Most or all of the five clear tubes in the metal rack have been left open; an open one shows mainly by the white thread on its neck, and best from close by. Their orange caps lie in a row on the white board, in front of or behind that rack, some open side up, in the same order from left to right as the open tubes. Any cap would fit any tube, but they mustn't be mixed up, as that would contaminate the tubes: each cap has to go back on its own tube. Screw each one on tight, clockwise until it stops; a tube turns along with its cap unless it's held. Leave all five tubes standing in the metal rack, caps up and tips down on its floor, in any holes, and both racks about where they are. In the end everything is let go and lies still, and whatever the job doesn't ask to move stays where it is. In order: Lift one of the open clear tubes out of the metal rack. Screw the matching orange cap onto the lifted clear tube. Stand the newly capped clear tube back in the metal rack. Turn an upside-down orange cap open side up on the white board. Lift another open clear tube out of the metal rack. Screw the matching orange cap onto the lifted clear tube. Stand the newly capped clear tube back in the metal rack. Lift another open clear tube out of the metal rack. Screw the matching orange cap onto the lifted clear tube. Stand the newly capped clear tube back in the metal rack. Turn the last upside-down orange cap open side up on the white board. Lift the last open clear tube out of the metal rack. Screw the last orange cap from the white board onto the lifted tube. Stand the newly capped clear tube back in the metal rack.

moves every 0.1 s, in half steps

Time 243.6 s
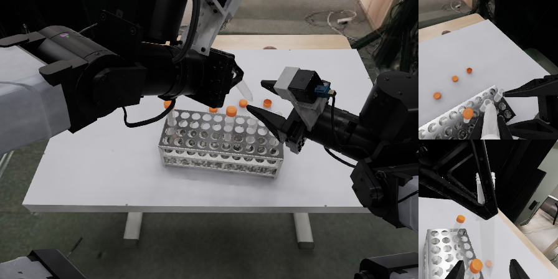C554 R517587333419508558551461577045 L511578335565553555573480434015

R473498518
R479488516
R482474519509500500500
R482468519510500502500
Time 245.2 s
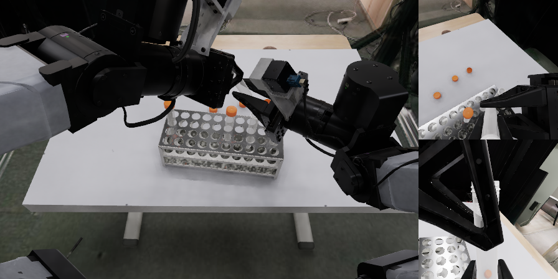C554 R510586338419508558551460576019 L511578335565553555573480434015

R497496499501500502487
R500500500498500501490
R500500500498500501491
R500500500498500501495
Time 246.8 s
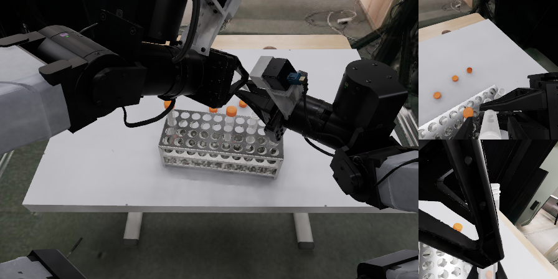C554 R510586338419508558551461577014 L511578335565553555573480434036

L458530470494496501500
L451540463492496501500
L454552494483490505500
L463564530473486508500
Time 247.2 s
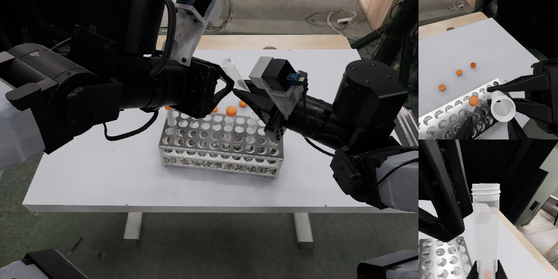C554 R510586338419509558551461577014 L505579332564552556574479436036

L469574549467484510500
L472572556465480511500
L477558556465480509500
L482542543472484506500
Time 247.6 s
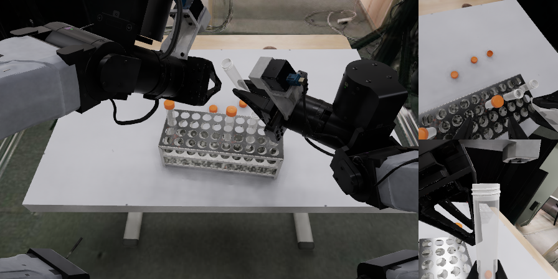C554 R510586338419509558551460576014 L500590343553566553582474450036

L482548543468480508500
L483556540465476509500
L484562549459472512500
L481568546456466515500
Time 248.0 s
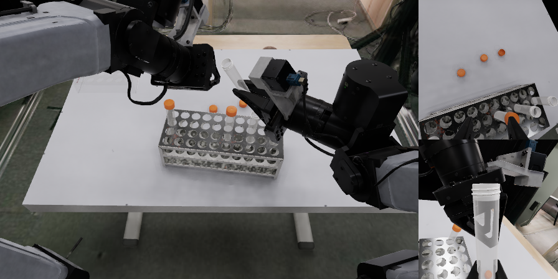C554 R510586338419509558551460576014 L500596352547575547587469462036

L480570539455464518500
L480570533454462520500
L482572528454462520500
L483574521452462521500
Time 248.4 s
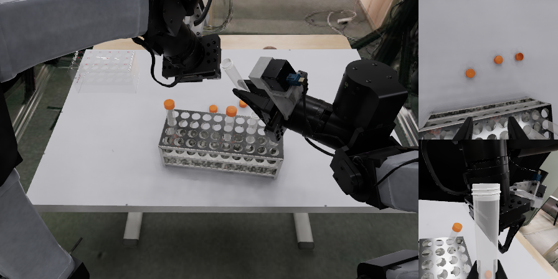C554 R510586338419509558551460576014 L501602360537584540593469480036

L486576513451462524500
L488578508452460526500
L488582503452460526500
L491588495451460528500
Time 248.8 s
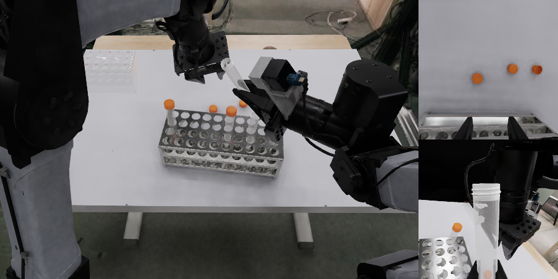C554 R510586338419508558551460576014 L502611368523593527597475505036

L492588492451462528500
L489586490456466528500
L483576481461470526500
L480564474465476524500
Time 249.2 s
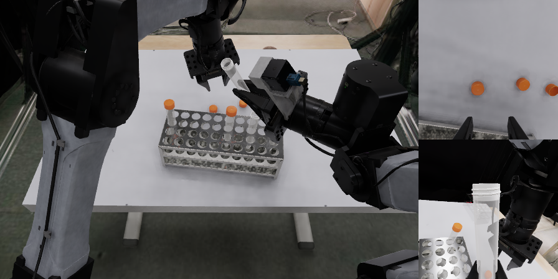C554 R510586338419508558551460576014 L504621372513598515596484523036

L480554474470480522500
L482550475474484520500
L482548473476486519500
L482548473476490519500
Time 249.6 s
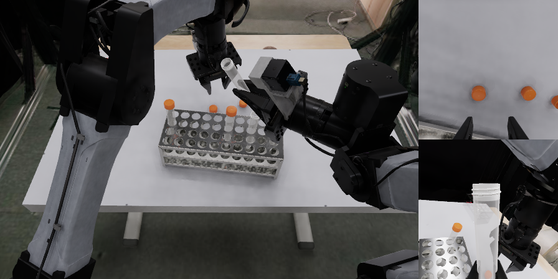C554 R510586338419508558551460576014 L504624374510599510594488531036

L482546475478490519500
L484546474478492519500
L483546472478492519500
L483540471479494518500
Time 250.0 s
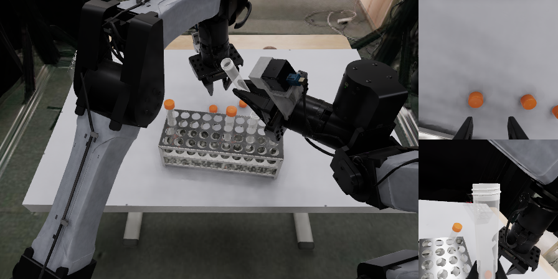C554 R510586338419508558551460576014 L505627375508599507593490535036

L479536468481496517500
L478530466483498516500
L480528470485498515500
L481528471487498515500
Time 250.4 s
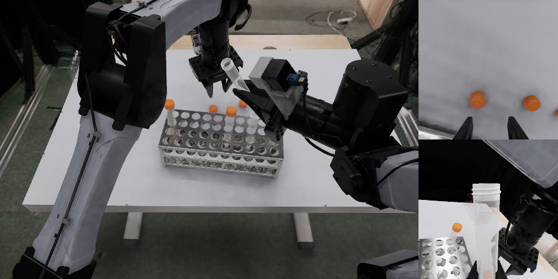C554 R510586338419508558551460576014 L505628375506600504593492536036

L483528472487498515500
L485526476488500512500
L487522482491500509500
L491512489494500505500
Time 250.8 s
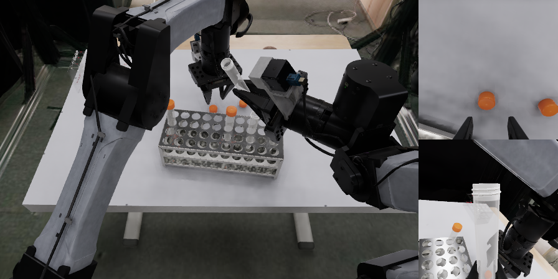C554 R510586338419508558551460576014 L503631372501600500593499537036

L495502494
L497502497
hold
hold
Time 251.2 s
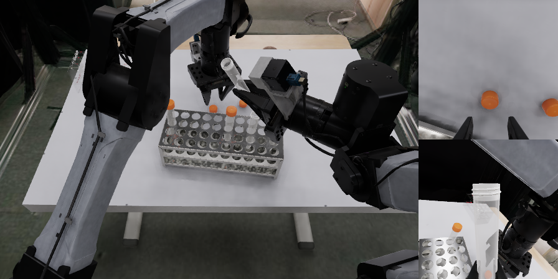C554 R510586338419508558551460576014 L503631371500600499593501537036

hold
L501514502
L502528504502500499500
L502536505
L504534509
L506524513506500495500
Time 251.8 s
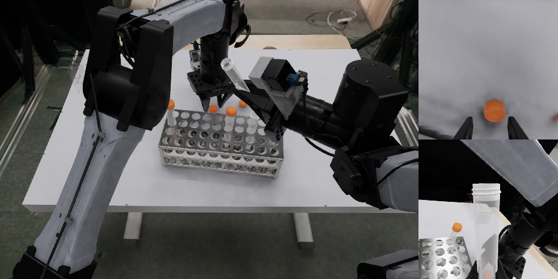C554 R510586338419508558551460576014 L502636370499600496593502537036

L505526511505500496500
L504516509
L506502515507500497500
L506502513505500498500
L506502513505500498500
L506502513505500496493
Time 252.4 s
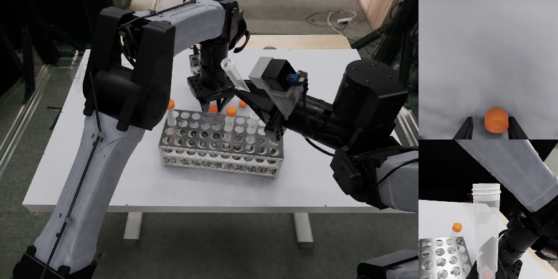C554 R510586338419508558551460576014 L502639369499600496593503537036

L506502513505500496493
L505502511505500498486
L502502505504500498486
L501500502502500499486
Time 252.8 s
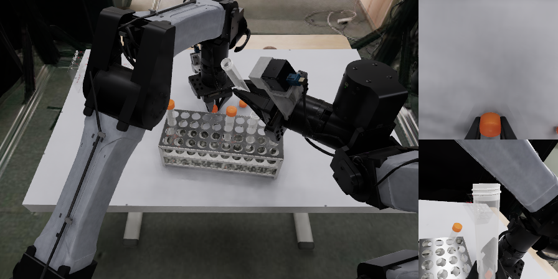C554 R510586338419508558551460576014 L503639371500600499593500537020

L499500498500500500488
L499500498500500500493
L499500498500500500493
L498472496500498500493
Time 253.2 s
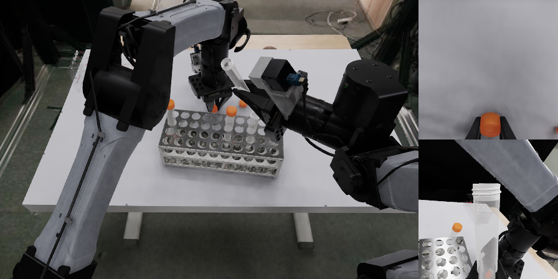C554 R510586338419508558551460576014 L503639371500600499593500537020

L498446495
L499412478504486494490
L501380462508472488490
L502358446512462482490
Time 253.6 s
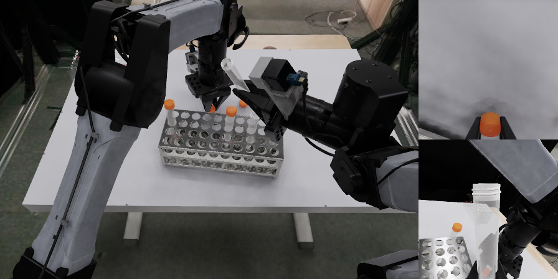C554 R510586338419508558551460576014 L500633367500600497590502544020

L512340444517456475490
L520342445519454470490
L521356445517452469490
L518368442510452469490
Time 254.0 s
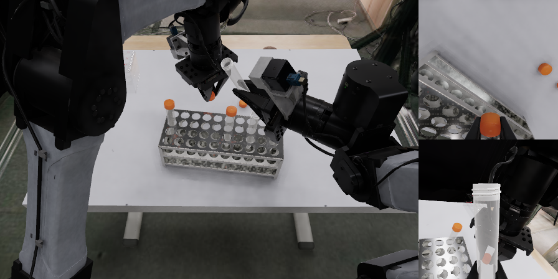C554 R510586338419508558551460576014 L500614358508600505580491560020

L517372440508452468490
L515370436505452467490
L512368429503452468490
L511366425501452467490
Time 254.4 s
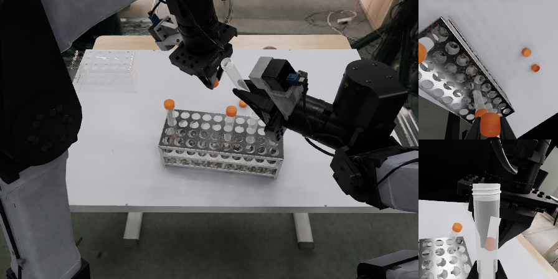C554 R510586338419508558551460576014 L502595350519597514559477578020

L508370420498454466490
L505372417495454465490
L505374417493456464490
L509388422491458465490
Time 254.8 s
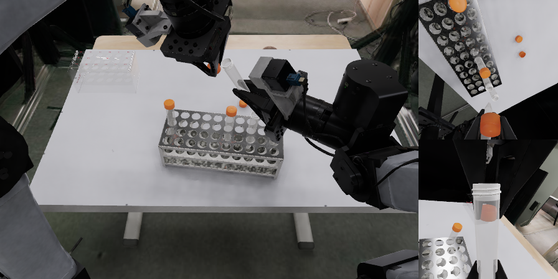C554 R510586338419508558551460576014 L502579340528594519536471589020

L515398430493460464490
L512426449495474474490
L510448467498484481490
L509462476498494486490
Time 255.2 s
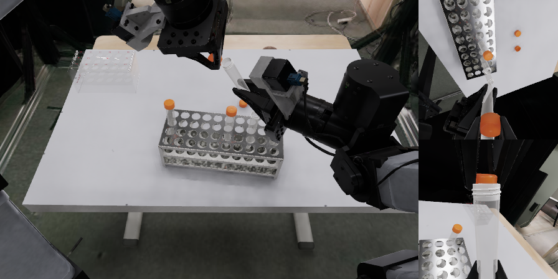C554 R510585338419508558551460576014 L502572335533592521520471594020

R501504502 L512466477501500487490
R500504500 L512466477501504487490
R501504502 L513466479501504488490
R500504500 L513466481503506488490
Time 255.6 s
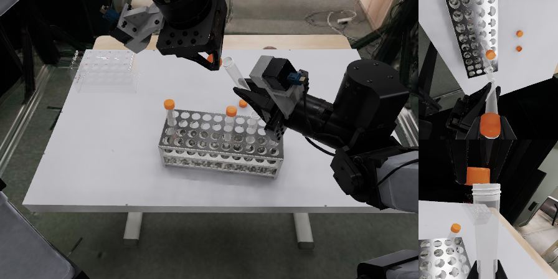C554 R510586338420508559551460576014 L503570333534592521519472594020

R499504498 L514470487503504488490
L501486497502500495490
L496498506
L493504510
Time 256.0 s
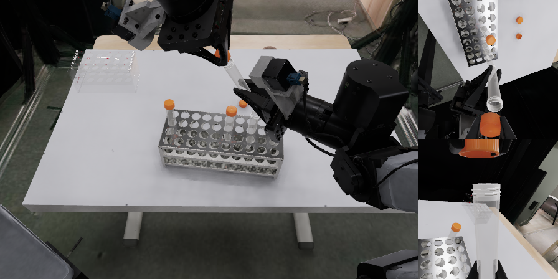C554 R510586338420508559551460576014 L505567331539590521519470593020

L493506510
L495506509
L496506506
L498506505
L498506505
L498506505
L498506505
L497506503
hold
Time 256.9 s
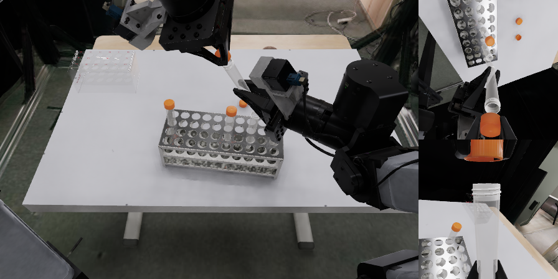C554 R510586338419509559551460576014 L505567332539590521519470593020

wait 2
R497494499
R494490496
R491484495
R491476495
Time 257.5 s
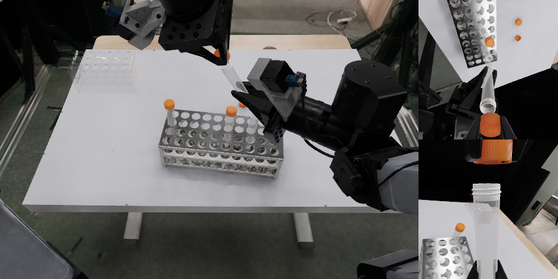C554 R509586337418509557550461577014 L505567332538590521519470593020

R493472499
R495470502
R496468506
R494464507505504502490
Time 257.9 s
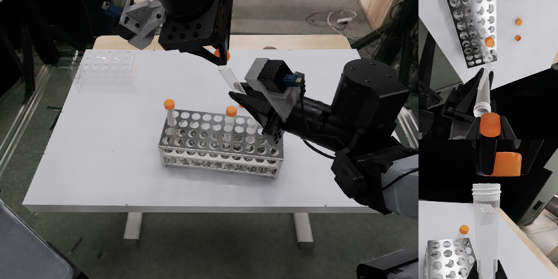C554 R508585335418510557549461578014 L505567332538590521519470593020

R494462507505504502490
R494464507505504502490
R498466510505504502490
R498466510508502503490
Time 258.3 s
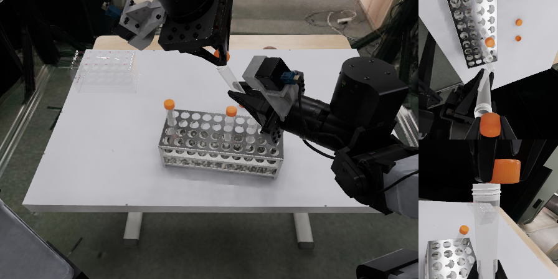C554 R508585335419512557550462578014 L504567332538590521519470594020

R498464510508502503490
R497464508508502503490
R497464508508502503490 L502498499519542509490
R498466505511502504490 L502498499538584521490
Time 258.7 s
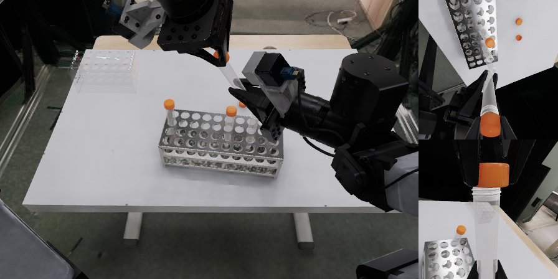C554 R508583336420512559551462577014 L504568332538590520527468591020

R496470502509498505490 L502498499552618527490
R497482499505498502490 L504496498559636530490
R498488501 L502496499563644533490
R498488501 L504496500566648534490
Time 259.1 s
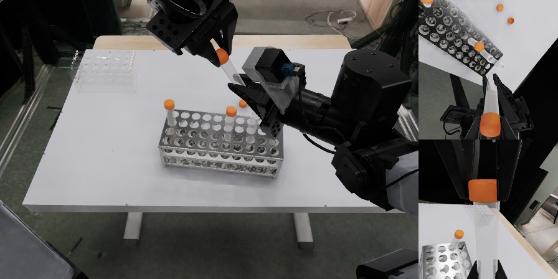C554 R508582336420510559551461576014 L504568332539590520575457549020

R499490498 L504498500569654537490
R500492500 L504498500569656537490
R500492500 L503498501570658539490
R500500500500500500490 L500500500500500500490
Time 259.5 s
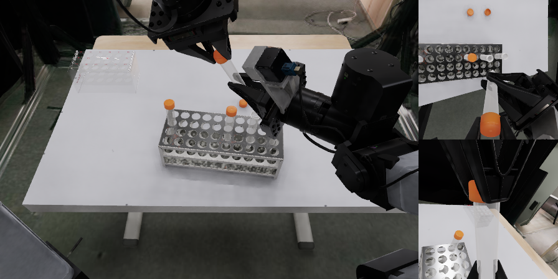C554 R508581337420510559551461576014 L505567331540590520591463483020

L500500500500500500490
L500500500495488498490
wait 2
L502500499503508503490
L502500499506516504490
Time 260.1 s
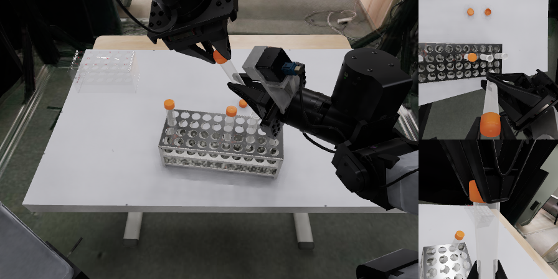C554 R508581336419510558551461577014 L504567331540590520592462487020

L502500499509522505490
L502500499511526506490
L502500499509520505490
L502500499506516504490
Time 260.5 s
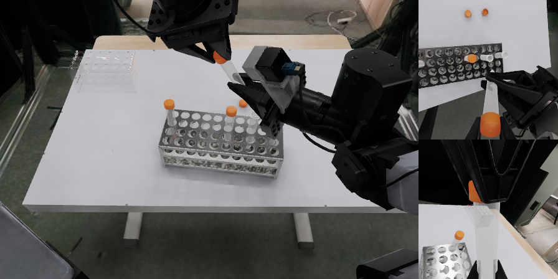C554 R508581336419510558551461577014 L505567331540590520591464479020

L502500499505512502490
L502500499503510503490
L502500499503508503490
L502500499503506503490
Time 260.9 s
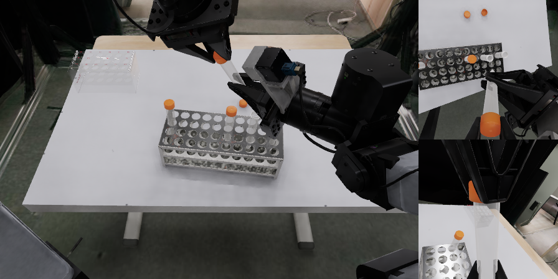C554 R508581336419510559551460576014 L505567331540590520591465476020

L500500500506512504490
L501500502509516505490
L498500501509520505490
L500500500510522507490
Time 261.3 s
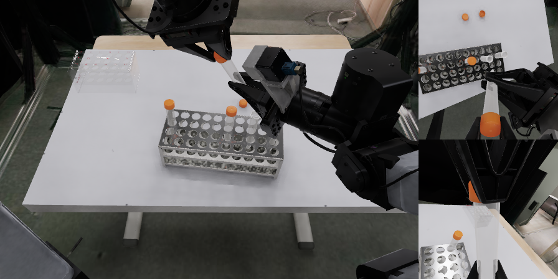C554 R508581337420509559552460576014 L505567331540589520589467470020

L499502498507518506490
R498502496 L498502496507516506490
R498502495 L497502497504514505490
R496504495 L497502497504512505490
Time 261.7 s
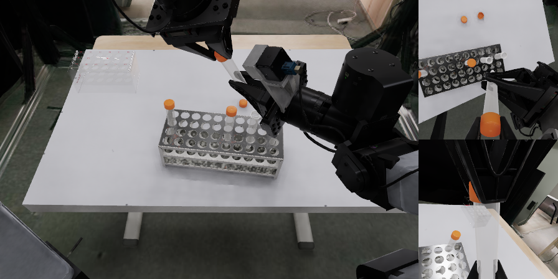C554 R508581337421509560552459575014 L505567332540589521589467467020

R496504495 L498502496502512505490
R496504495 L498504495502512505490
R496502495 L498502496502510504490
R498502495 L497502497502506504490
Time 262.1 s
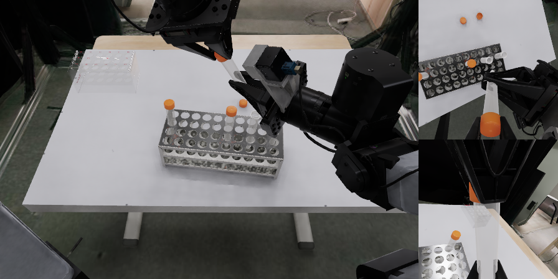C554 R508581337421509560552459575014 L505567332540589521588469464020

R498504496 L498502496
R498504496 L498502496
R497502497 L497502497
L496502500
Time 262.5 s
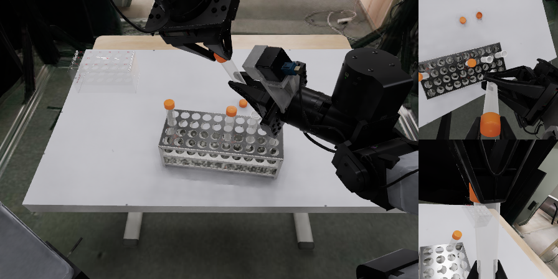C554 R508581337420509559552460576014 L505567331540589520587469462020

hold
hold
hold
hold
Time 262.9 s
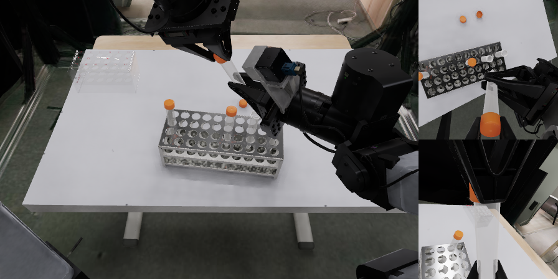C554 R508581336420510559551460576014 L505567331540589520587469463020

L498500501500500500520
L498500501500500500520
R504500505 L502500504499496498514
R509508511499508498490 L511494506499492494500
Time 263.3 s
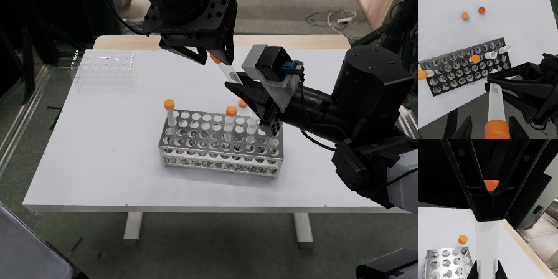C554 R506580335417508555548460578014 L503568330537591519587473459038

R511512510499510498490 L511494506499492492500
R511510510499510498490 L511494506499492492500
R510512509499508498490 L512492512512496488500
R508512508497506497490 L514492516527502486500
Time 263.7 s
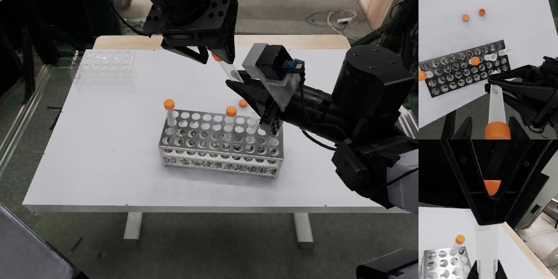C554 R507579336418508557550460577014 L504569331538590520588472461038

R506512504 L510490513537508484500
R505512502 L509474511545510482500
R503512501 L511466510549512483500
R502512499 L512470512550514484500
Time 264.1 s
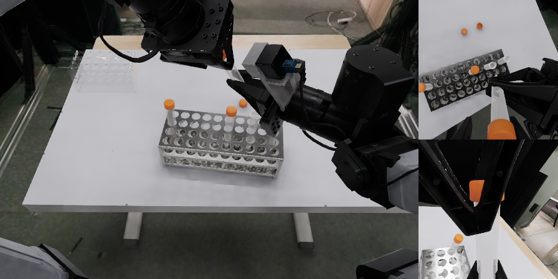C554 R507580336419508558551460576014 L503570331544585530585472455038

R501510497 L515474513550514484500
R499510498 L514474516550516484500
R499506498 L515468515552516484500
L515464515552516484500
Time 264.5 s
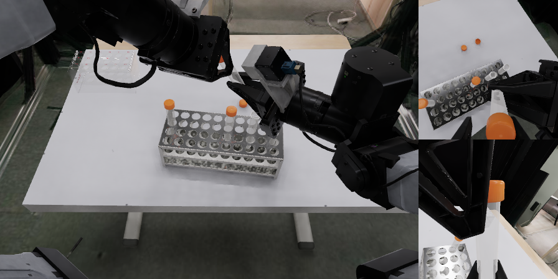C554 R507581336419509558550460577014 L504572331550576542581477446038

L515466513550514484500
L513470510548514485500
L513470510538510487500
L511466510528508490500
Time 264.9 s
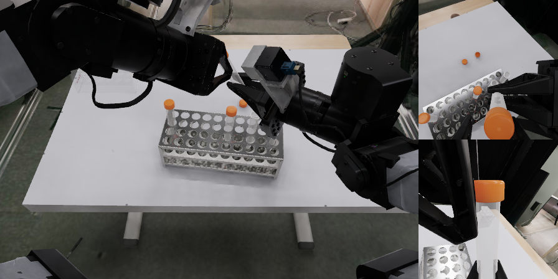C554 R507581336419510558550461577014 L504573331556566551577483438038

L513464510521506493500
L510470507517504495500
L508476503514504496493
L507478501511504495493
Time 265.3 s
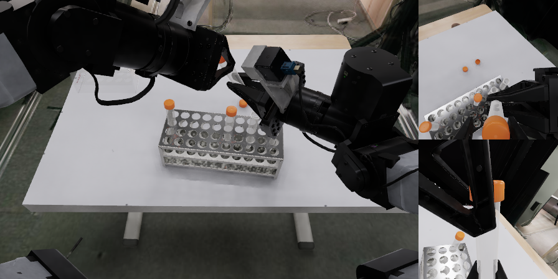C554 R507581336419510558550461577014 L505570333558561554576485436034

L504482498509504496486
L502488499505502498486
L501496497502502499486
L498498501502500499488
